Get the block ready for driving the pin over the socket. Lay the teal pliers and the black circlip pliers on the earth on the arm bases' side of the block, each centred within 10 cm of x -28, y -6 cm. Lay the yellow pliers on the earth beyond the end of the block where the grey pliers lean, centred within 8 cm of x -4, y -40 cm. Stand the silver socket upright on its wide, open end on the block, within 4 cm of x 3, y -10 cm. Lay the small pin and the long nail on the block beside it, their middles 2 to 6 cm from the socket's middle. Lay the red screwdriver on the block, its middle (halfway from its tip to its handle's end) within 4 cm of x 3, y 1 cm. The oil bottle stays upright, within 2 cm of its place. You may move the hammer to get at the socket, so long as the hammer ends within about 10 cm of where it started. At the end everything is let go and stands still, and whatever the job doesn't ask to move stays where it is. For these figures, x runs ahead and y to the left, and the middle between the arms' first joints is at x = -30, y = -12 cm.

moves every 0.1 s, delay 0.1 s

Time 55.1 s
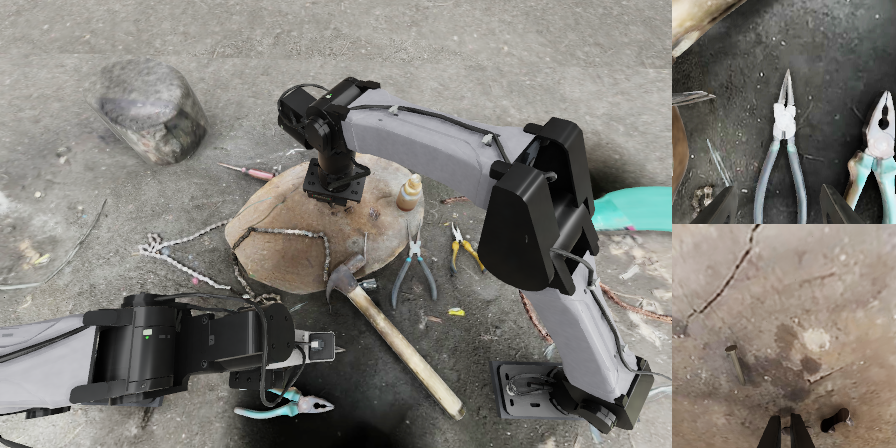C566 R501633324497600502597503478008 L483626256540592503501503400055

R508510501497501496500
R507510500497501496500
R507510500497501496500
R507510500497501496500
R507508500497501496500
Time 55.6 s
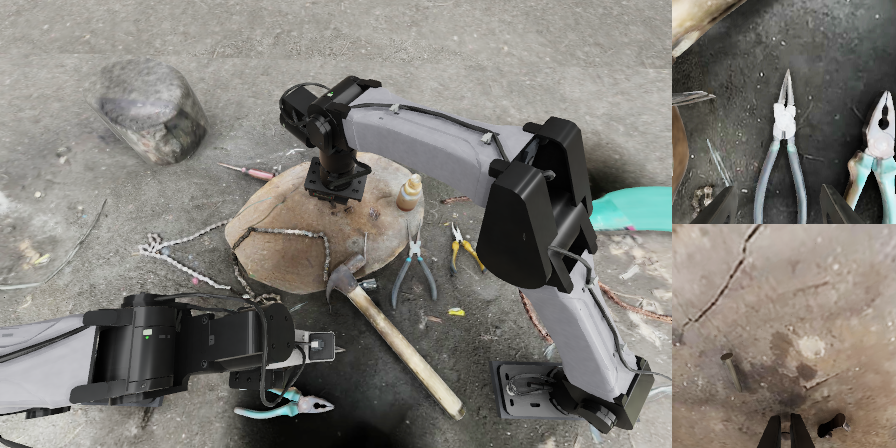C566 R502634324498600501597503477008 L483626256540592503501503400055

R506504500498501497500
R505503500
R504503499
R502503499
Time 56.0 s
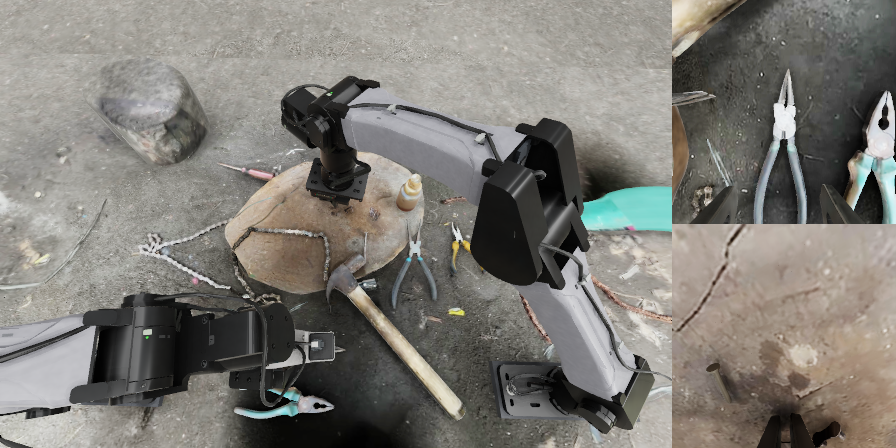C566 R503634324499600500597500477008 L483626256540592503501503400055

R502503499
R502503500
R502503500
R502503499
R502503500
R502503499
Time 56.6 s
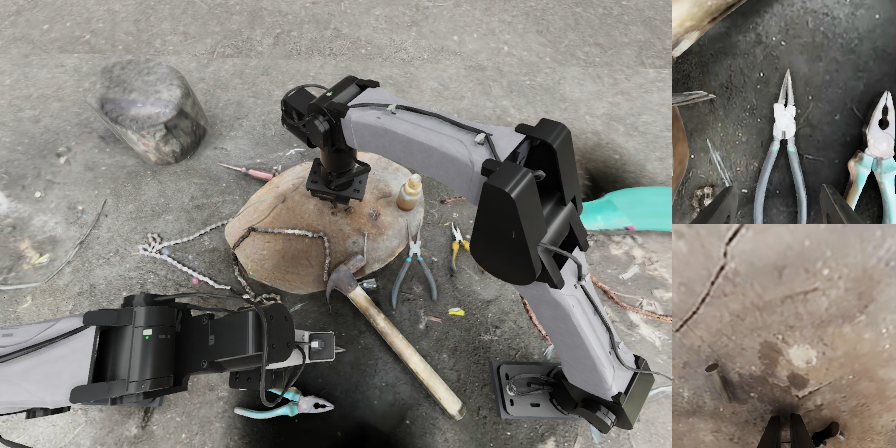C566 R503634324500600499597500477008 L483626256540592503501503400055

R502502500
R502502500
R502502499
R502498499
R501494499
R501490497500499499500
R499485494
R496484488500496501500
R491482483501494502500
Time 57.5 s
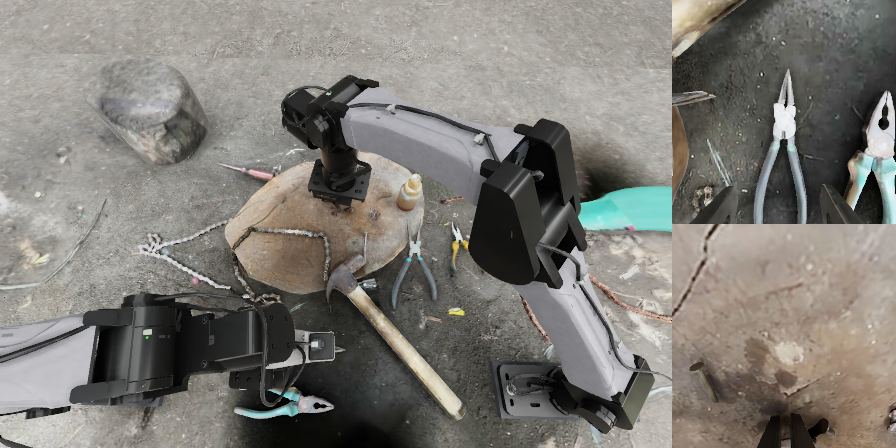C566 R504634323503600498597497477008 L483626256540592503501503400055

R488484480502493503500
R488485477502493503500
R486485479502494504500
R484489483502495506500
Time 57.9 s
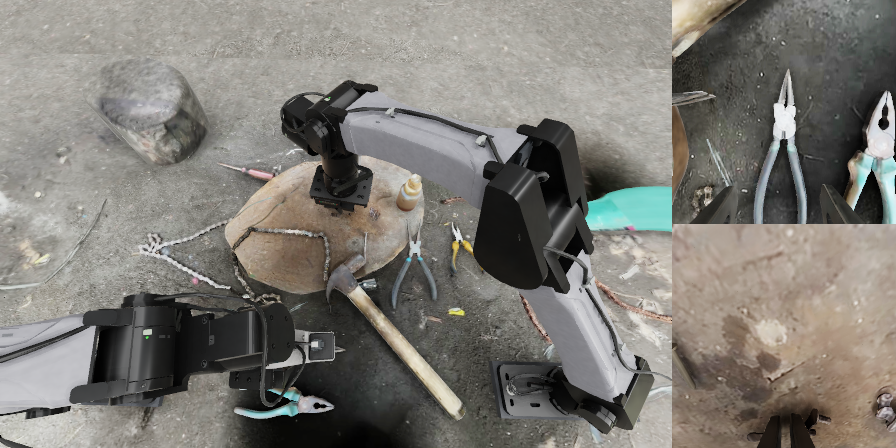C566 R505634320506600497598494479008 L483626256540592503501503400055

R484492487502496507500
R484493488502497507500
R484496489501497506500
R484499489501497506500
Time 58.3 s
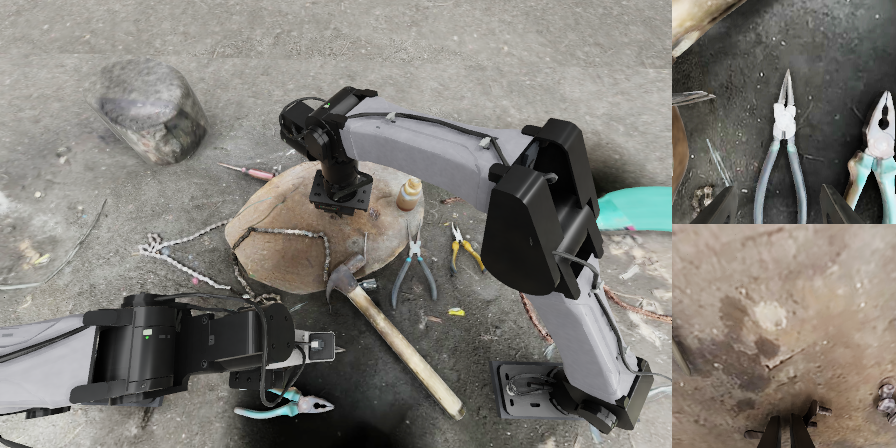C566 R505635319505600498598495480008 L483626256540592503501503400055

R484499489501496505500
R484502489500496505500
R484504489500497505500
R484504489500497505500
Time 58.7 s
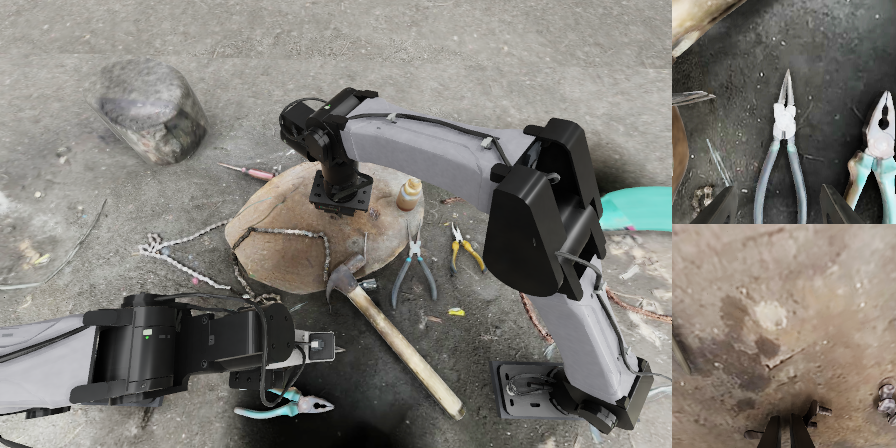C566 R505635319505600499598495480008 L483626256540592503501503400055

R484504489500497505500
R484504489500497505500
R484504489500497505500
R484504489500497505500
R484504488500497505500
R484504489500497505500
R484504489500497505500
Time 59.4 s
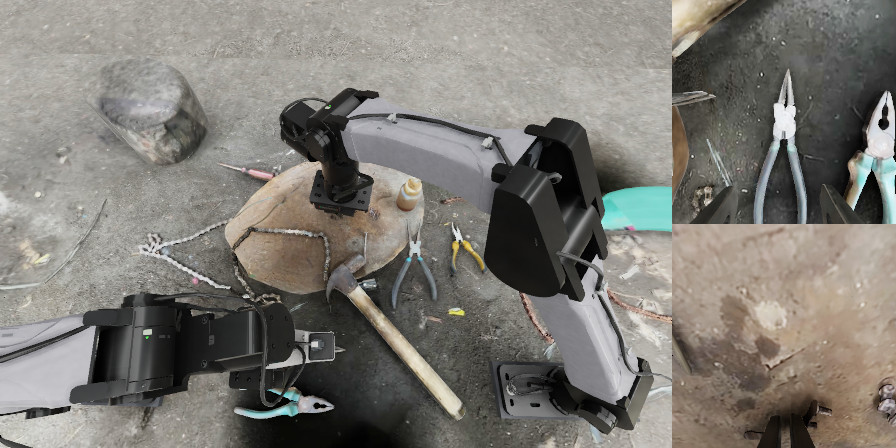C566 R505635319505600499598495480008 L483626256540592503501503400055

R484504489500497505500
R484504488500497505500
R484504489500497505500
R484504489499497505500
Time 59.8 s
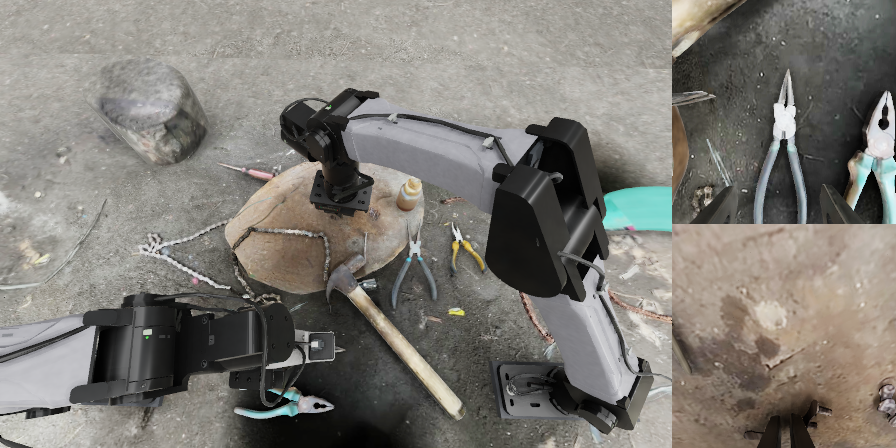C566 R505635319504600500598496480008 L483626256540592503501503400055

R484504489499497505500
R492503494500498502500
R501501500500500500500
R500500499
R499499499
R498493497501499501500
R498487497502499502500
R498477497503499504500
R497467497504499505500
R494467496504503507514
R490466496505507508514
R486466497505509509508
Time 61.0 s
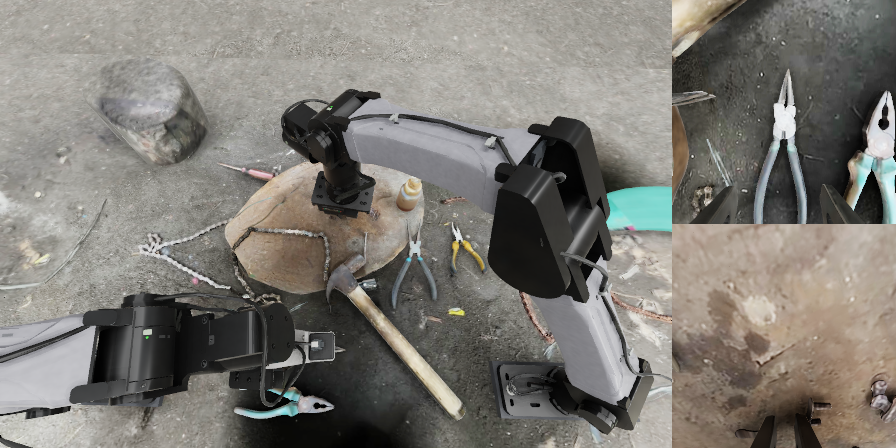C566 R507634318506600499598494479017 L483626256540592503501503400055

R482465498505510511509
R480464498506511512508
R478464498506512513500
R478464498506509513500
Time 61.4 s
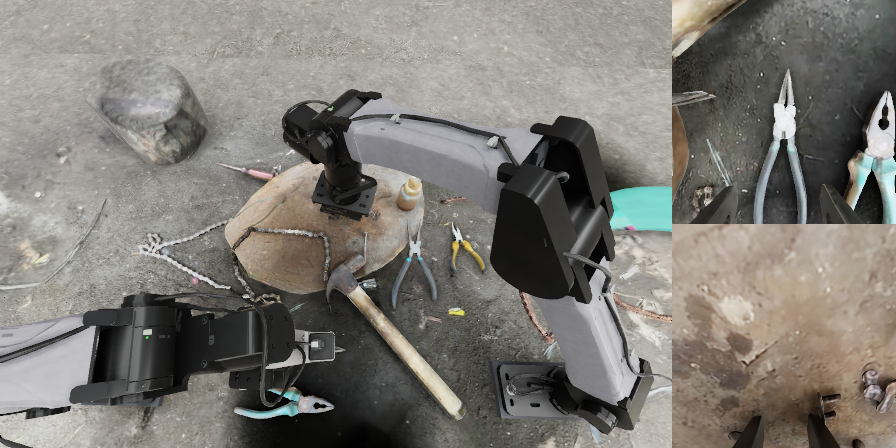C566 R507634317506600498595494468029 L483626256540592503501503400055

R478464499506505513500
R478465499506502513500
R477465499506500513500
R477466500506499513500
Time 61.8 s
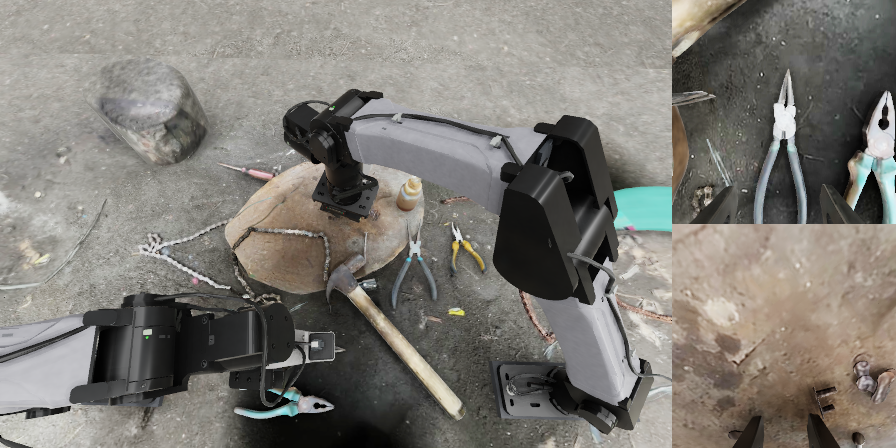C566 R507634317506600498592494462029 L483626256540592503501503400055

R477466500506499513500
R479468500505499511500
R485474501504499509500
R492484502503500505500
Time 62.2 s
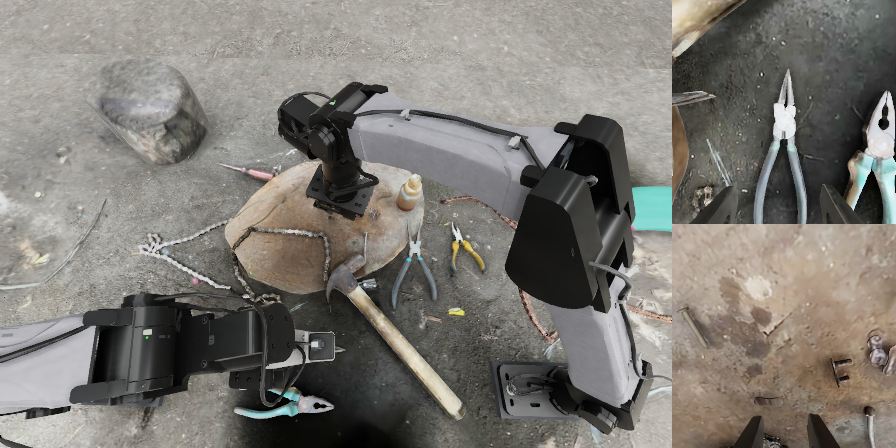C566 R503628316499600502593502463029 L483626256540592503501503400055

R496492503502500503500
R499498502
hold
hold
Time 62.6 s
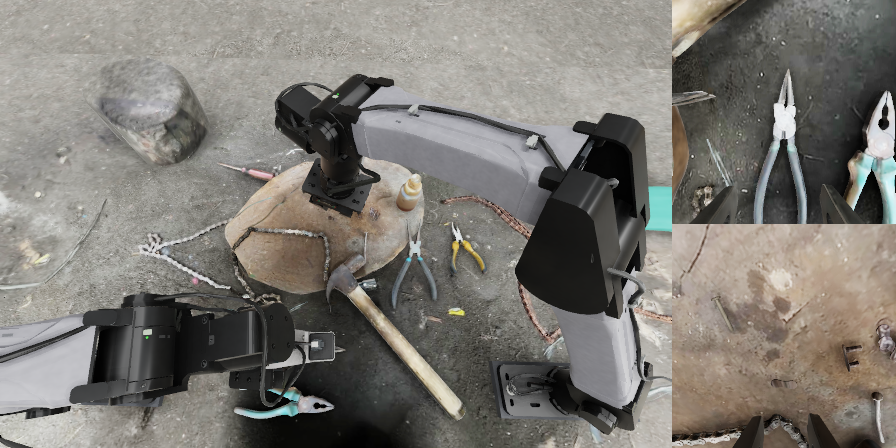C566 R501625317495600504593506463029 L483626256540592503501503400055

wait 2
R500506500499501498500
R498512499498502497500
R498518499497503497500
R497522498497503496500
R498525497496502495500
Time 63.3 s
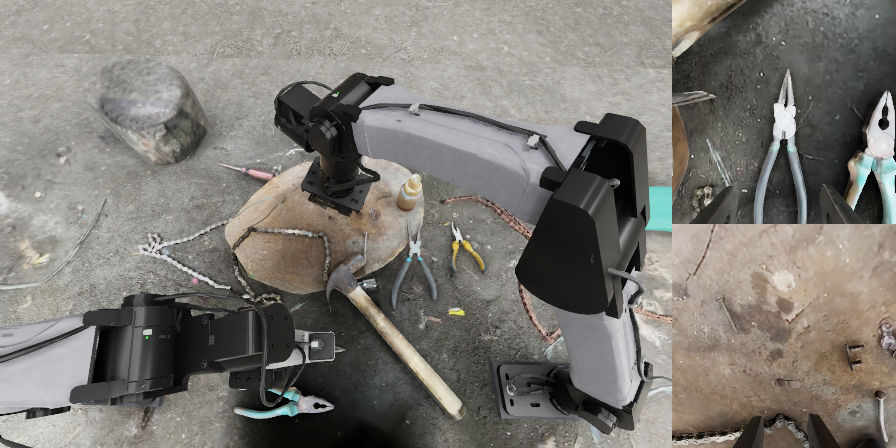C566 R501625317494600504592507461029 L483626256540592503501503400055

R498528497496501495500
R499529497496501494500
R501527497496501495500
R501526498496500495500
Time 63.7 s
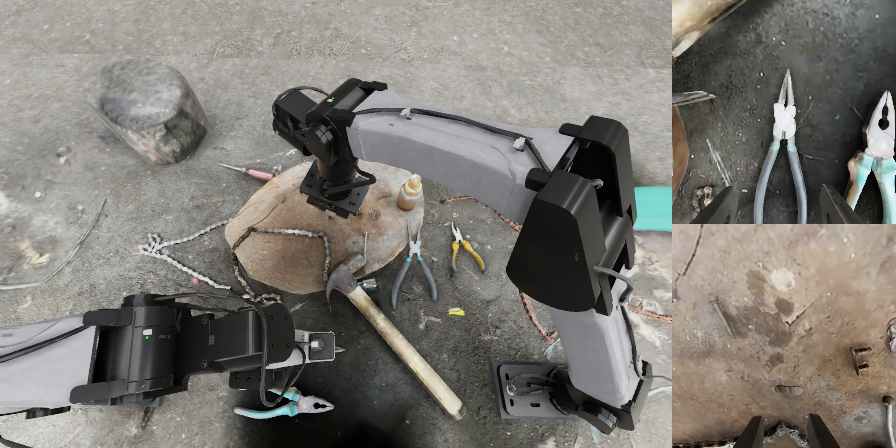C566 R500627317495600503591506460029 L483626256540592503501503400055

R501526498496500495500
R501527498496500495500
R501527498496500495500
R501524498496500495500
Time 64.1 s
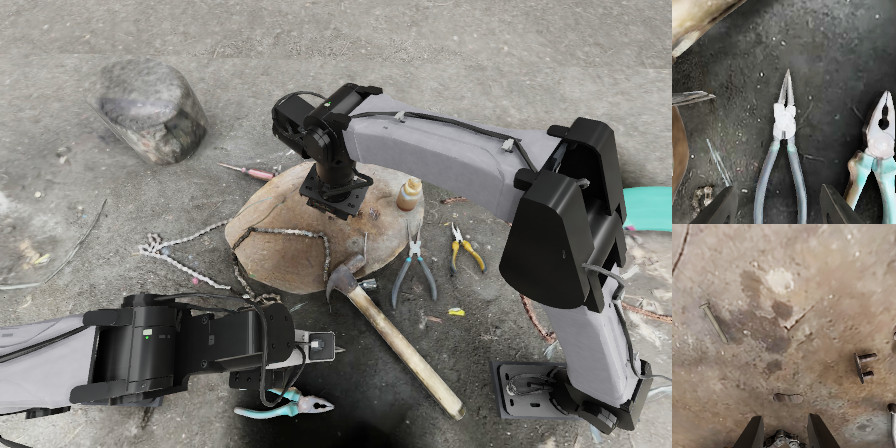C566 R500630317497600502591504460029 L483626256540592503501503400055

R500521498497500496500
R501520498497500496500
R501519497497500496500
R501520497497500496500
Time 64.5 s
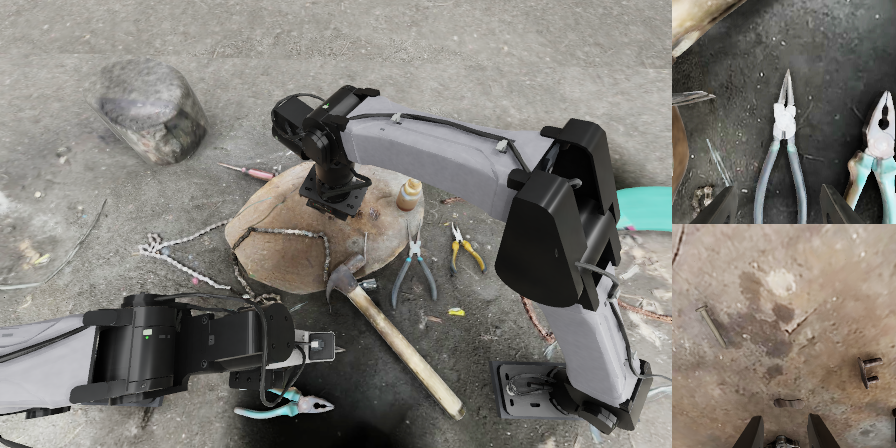C566 R500630317497600502591504460029 L483626256540592503501503400055

R502519497497500496500
R502518497497500496500
R501511497498500497500
R500504498
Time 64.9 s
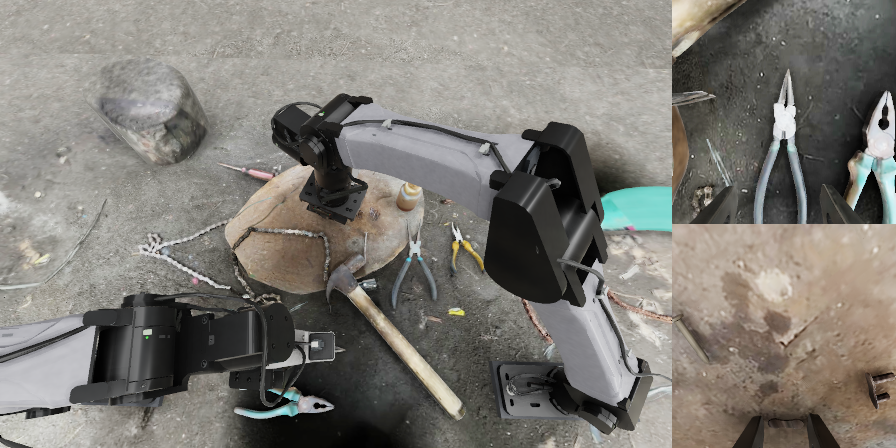C566 R500634317499600500591501459029 L483626256540592503501503400055

R502503498
R503503498
R503503498
R503503498
R503503498
R503503498
R503503498
R503503498
R503503498
R503503498499500498495
R503502498499500499495
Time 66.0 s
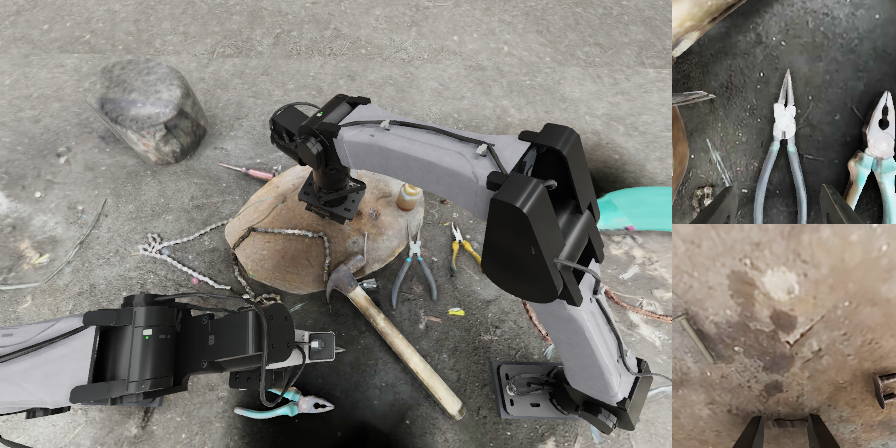C566 R500634317499600500591501459028 L483626256540592503501503400055

R502502499499500499494
R501502499499500500494
R500502500500500500494
R500502500500500500494
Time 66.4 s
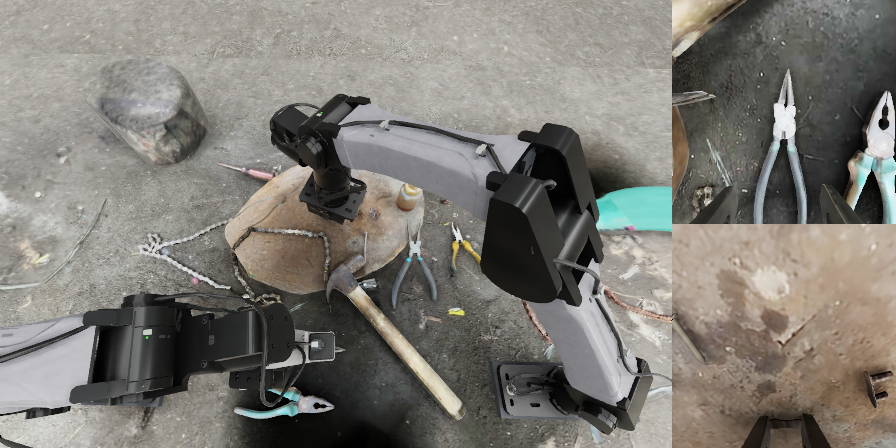C566 R501635316500600499591499459021 L483626256540592503501503400055

R499502500500500500495
R499502500500500500495
R499498500500500501507
R499494500
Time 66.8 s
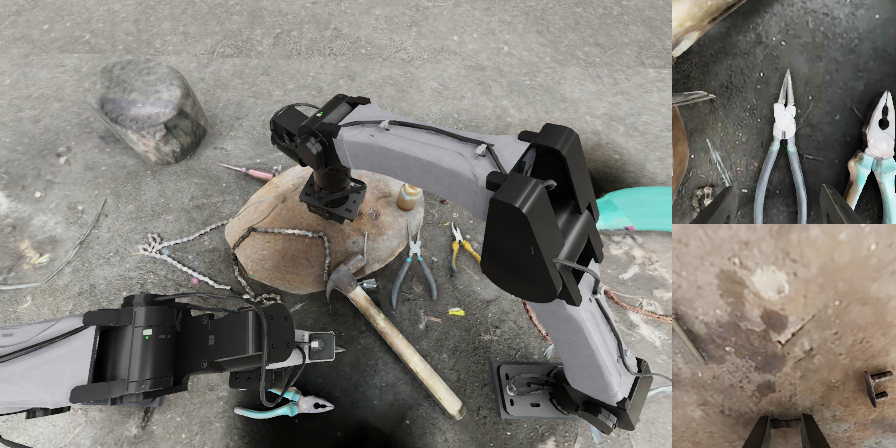C566 R501635316500600499591499459020 L483626256540592503501503400055

R499487500502500503500
R499480500503500504500
R500478504503492503500
R502475507502484503500
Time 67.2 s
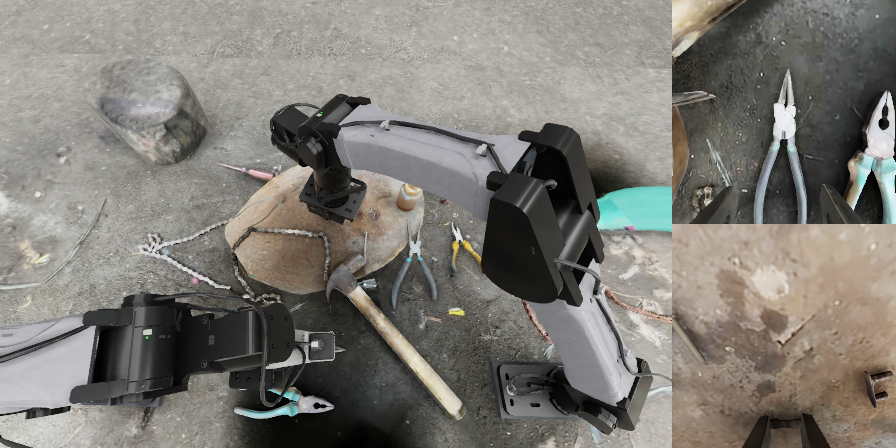C566 R501635316500600499591500460020 L483626256540592503501503400055

R503474511502477503500
R503473515503473503500
R502475518503471504500
R504479520503471503500
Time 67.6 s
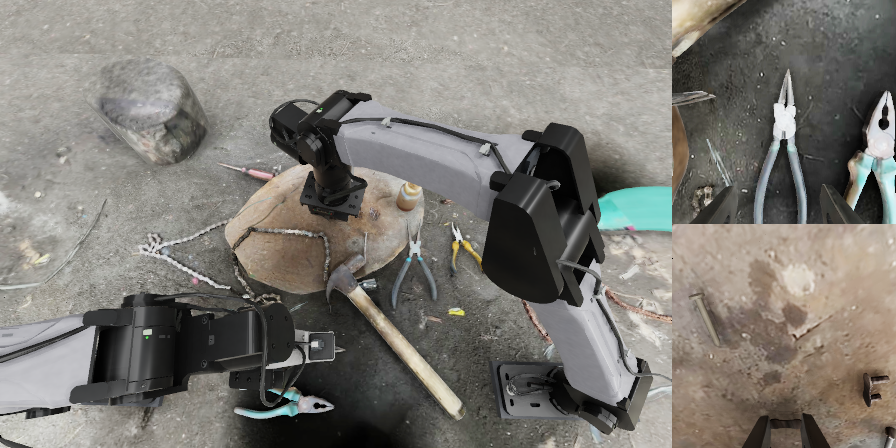C566 R501633317501600499598499478020 L483626256540592503501503400055

R507484522502471502500
R507487522502471502500
R506487520502472502500
R506486519503474503500
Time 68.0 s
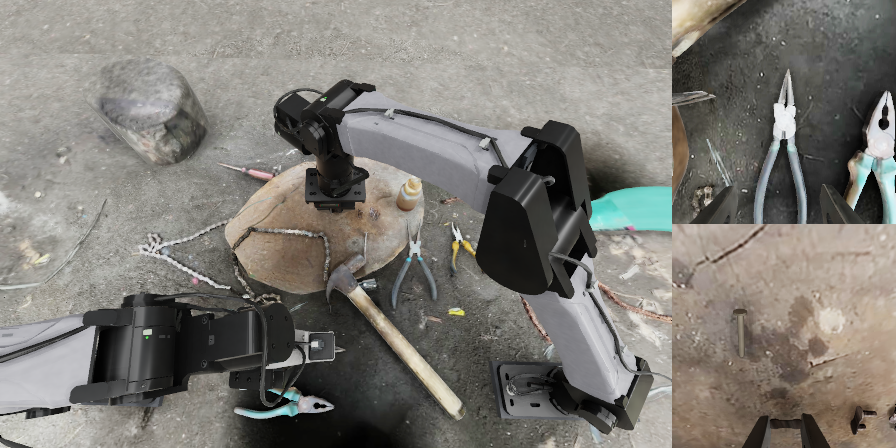C566 R502633320501600499600499504020 L483626256540592503501503400055

R504484518503477503500
R504484518503479504500
R503485519504479504500
R504486519503480504500
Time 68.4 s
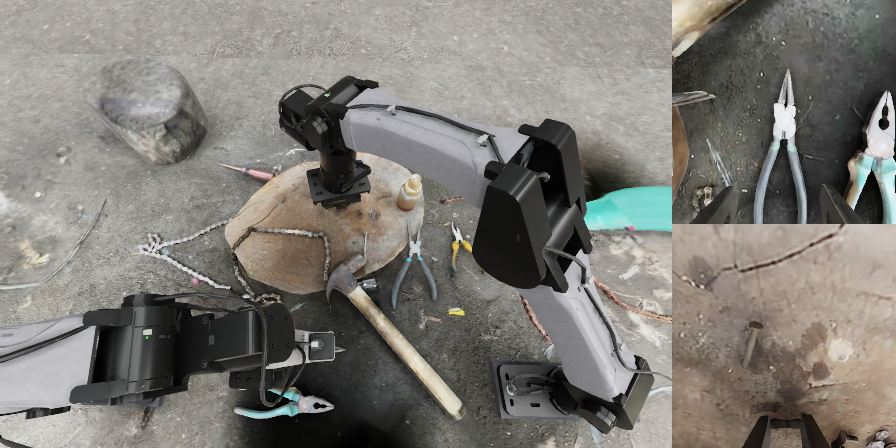C566 R503633323502600499597499525020 L483626256540592503501503400055

R502485517503485504500
R500484515504491504500
R500483512503495504500
R499482511504497504500
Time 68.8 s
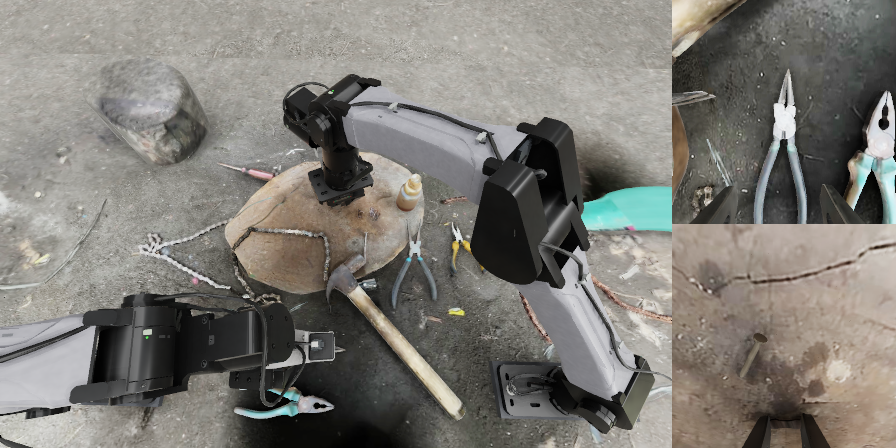C566 R504634324502600498593499537020 L483626256540592503501503400055

R499482511504498504500
R499482511504498504500
R499482511503499504500
R499483510503499504500
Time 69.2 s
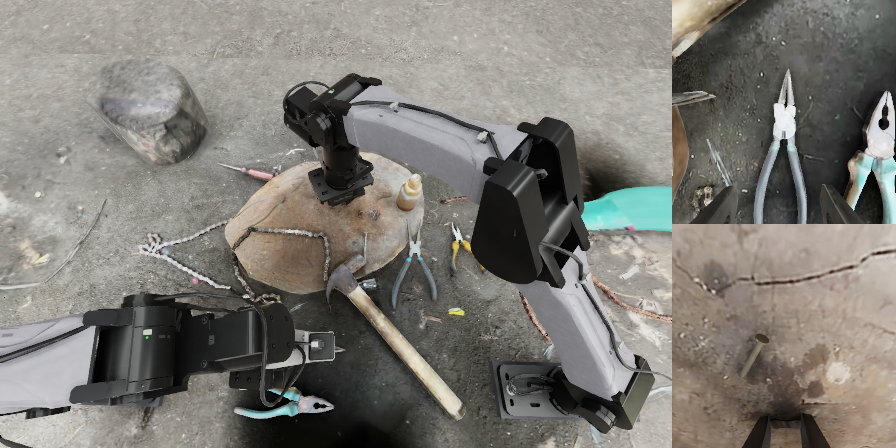C566 R504634325501600499592499539020 L483626256540592503501503400055

R499486506503500503500
R499490501
R498491499
R498491499
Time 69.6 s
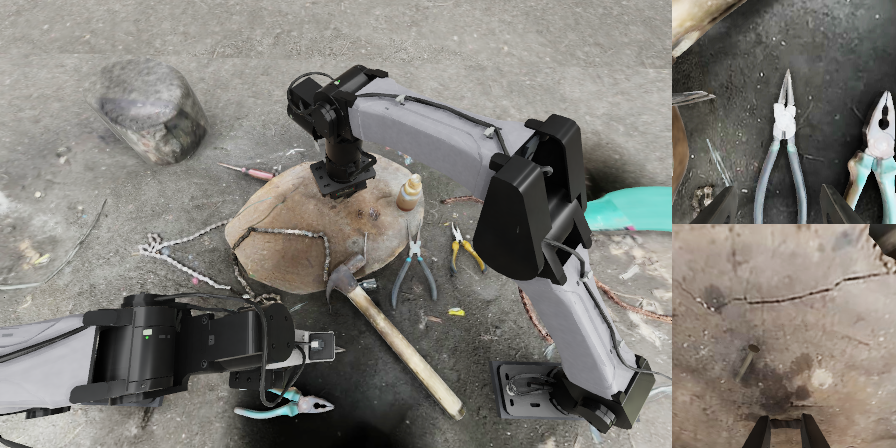C566 R504632327500600500592500539020 L483626256540592503501503400055

R498492499
R499496498
R499501498
R500504498
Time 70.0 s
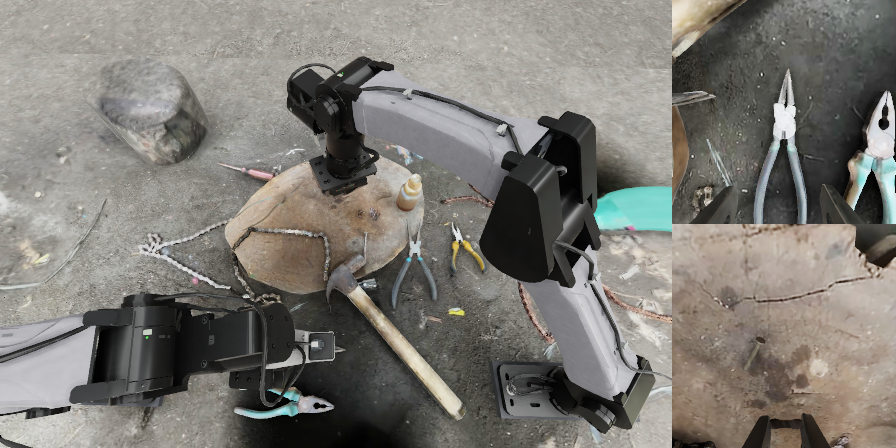C566 R504629328498600502592501539020 L483626256540592503501503400055

R500504499
R500504499
R499503500
R499502501
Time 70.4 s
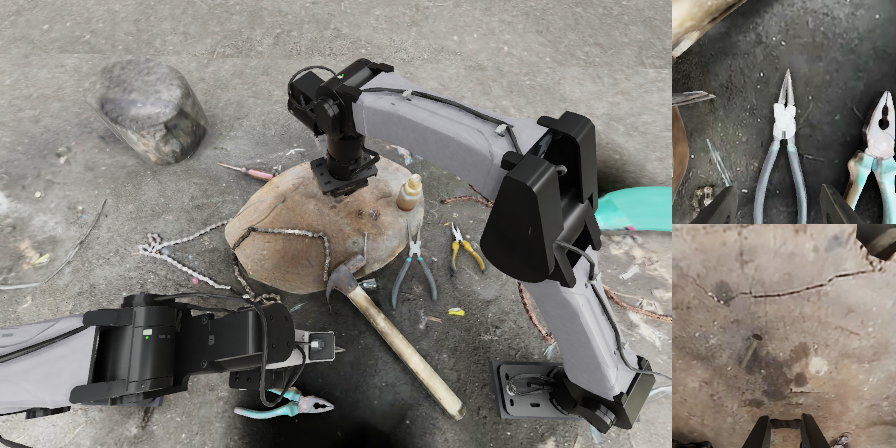C566 R505630327499600502592500539020 L483626256540592503501503400055

R499502501
R499501501
R498501501
R499502501
R499506501499500500500
R499511501499500499500
R499514501498500498500
R499517501498500498500
R499519501497500498500
R500521500497500497500
R499520500497500497514
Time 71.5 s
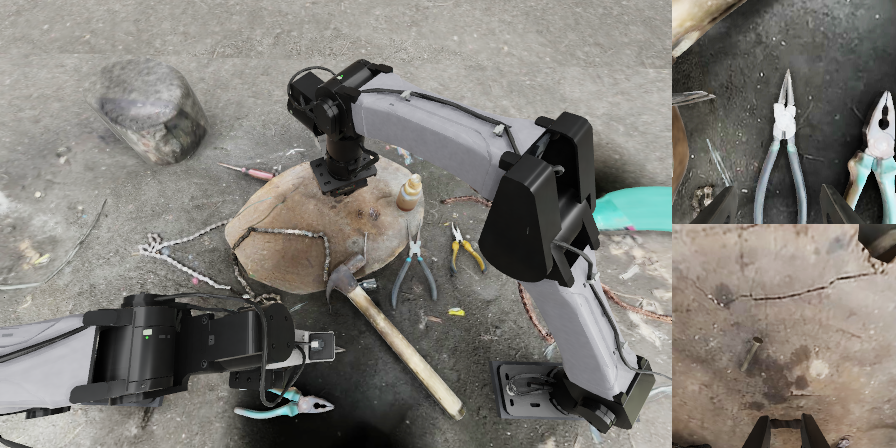C566 R504630327499600501592500539020 L483626256540592503501503400055

R500517499498500498509
R500514500
R500513500
R501513499498500498500
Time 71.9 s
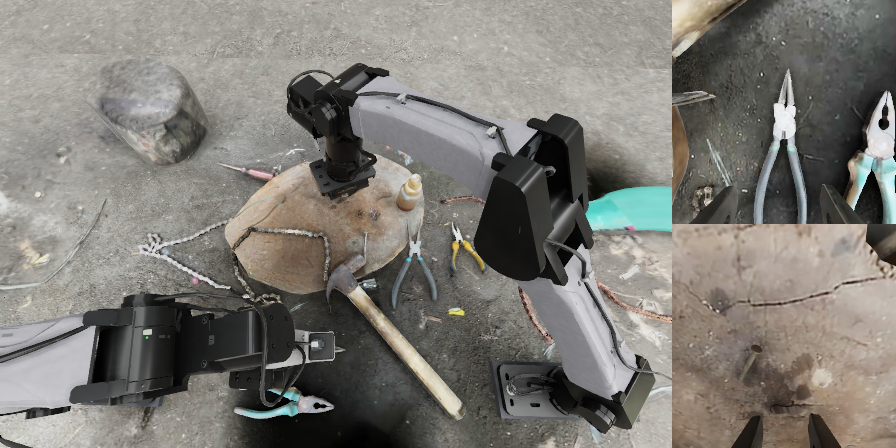C566 R504632328499600501592500539030 L483626256540592503501503400055

R501513499498500498500
R501512499
R500503500
R499492500501500501500
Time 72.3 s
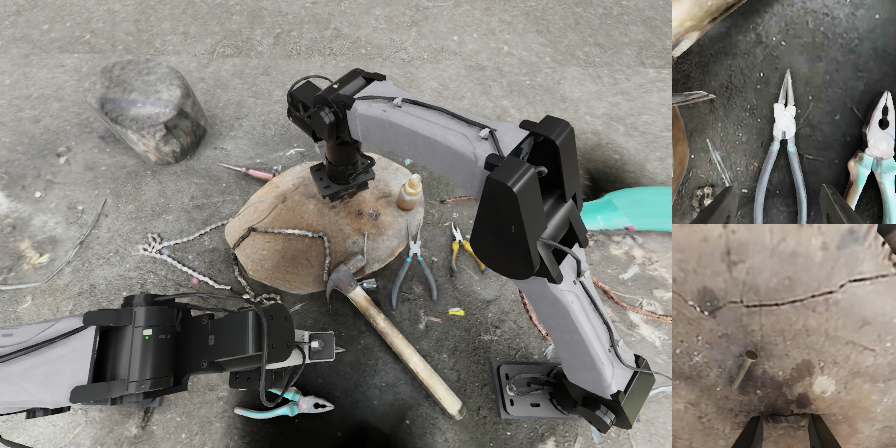C566 R504634327501600500592500539030 L483626256540592503501503400055

R500476500503500503500
R502463498504500504500
R504464496504492504500
R504464495505485504500
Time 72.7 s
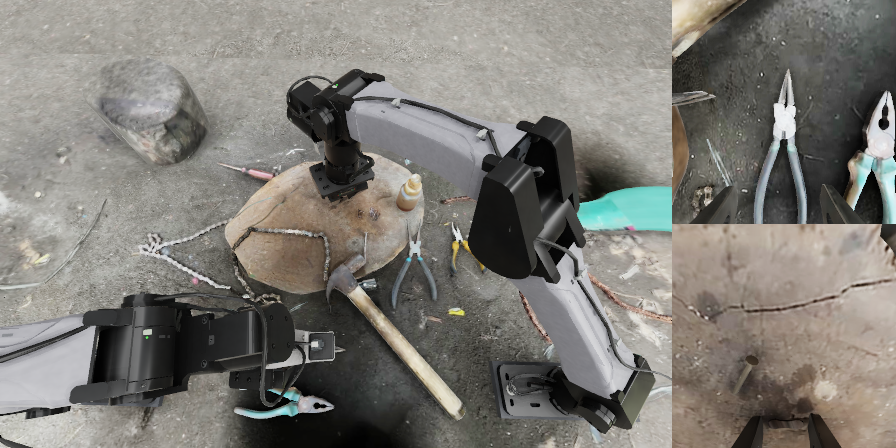C566 R504634327500600500592500540030 L483626256540592503501503400055

R505469494505478503500
R505476494504474503500
R506479495504472502500
R505479495504471502500
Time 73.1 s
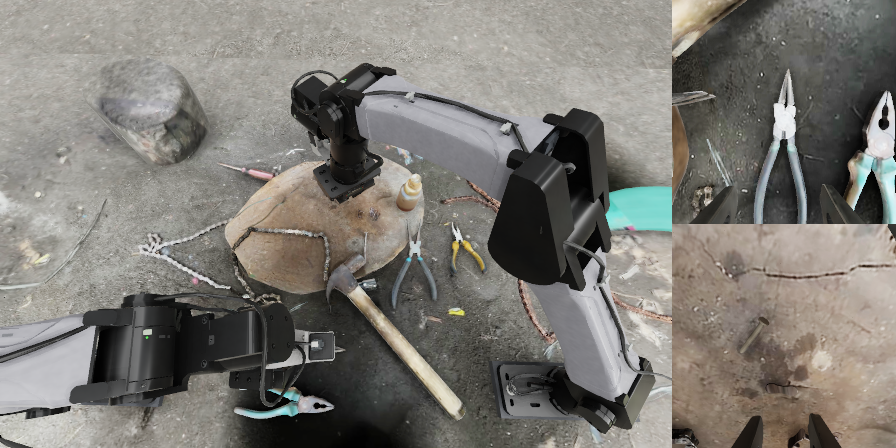C566 R507631325500600500583500555030 L483626256540592503501503400055

R504477495505471503500
R504476496506471504500
R505476496506471504500
R504476497506471504500
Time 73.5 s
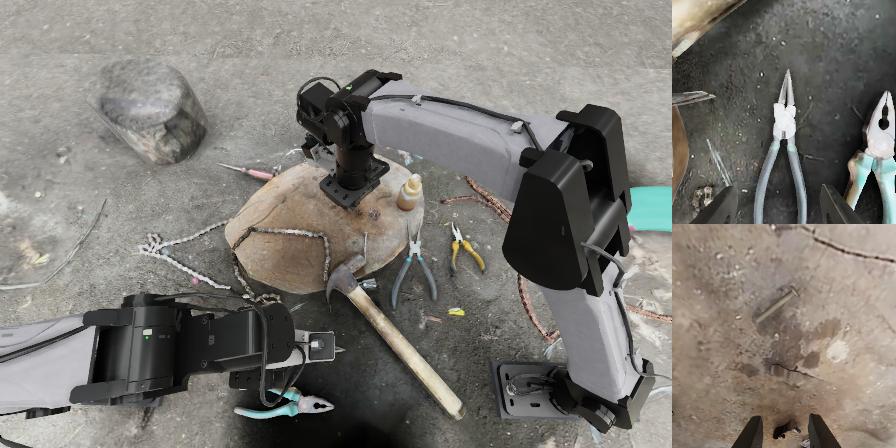C566 R509631322501600500567500575030 L483626256540592503501503400055

R504477497506470504500
R504479497506470503500
R505479496506471503500
R504479496506471503500
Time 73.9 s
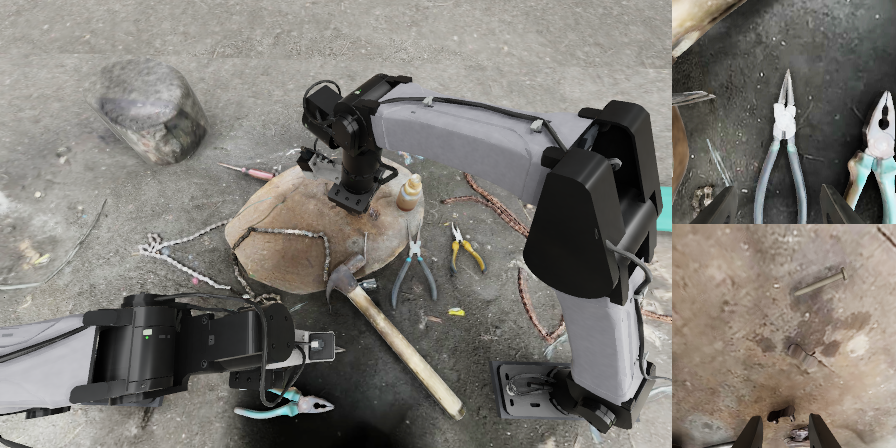C566 R511630320500600501545499589030 L483626256540592503501503400055

R503479498506478504500
R503479499506478504500
R503479498506477504500
R503480499505481503500
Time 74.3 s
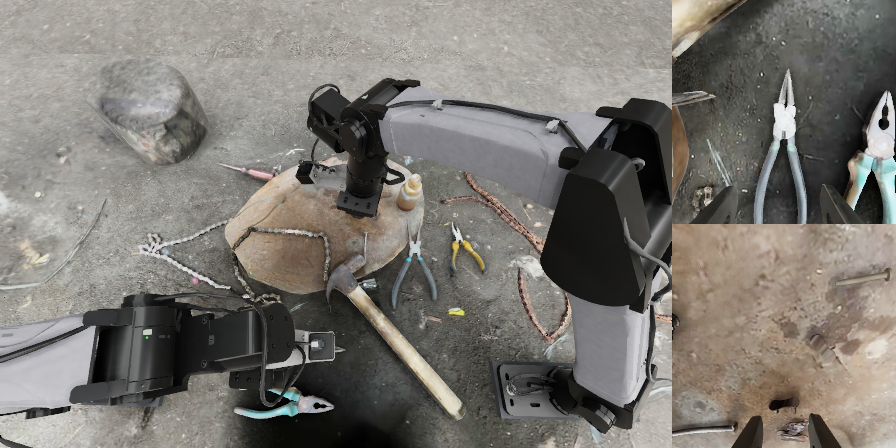C566 R512630319499600502524499597030 L483626256540592503501503400055

R501480500505487503500
R500480501505492503500
R500480501504495503500
R501480501504497503500
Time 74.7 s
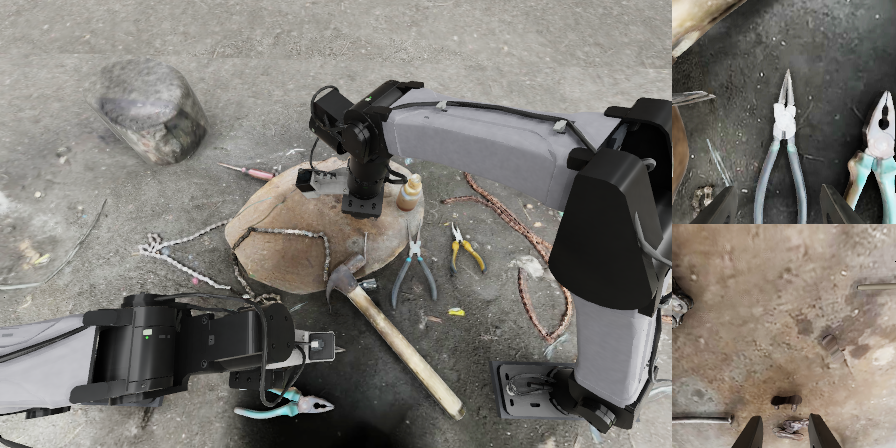C566 R512630318498600502513498599030 L483626256540592503501503400055

R501480501504498503500
R500482500504498503500
R500488501503499502500
R500496501
